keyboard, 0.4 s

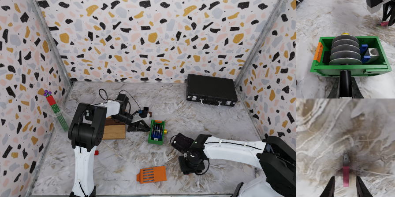R 207 825 293, 0 100 1, 99 0 11, 34. L 13 795 492, 85 51 -13, -15 -1 -99, 18. Camera 848, 2 75 66, 100 -3 0

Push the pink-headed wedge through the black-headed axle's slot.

L> x5
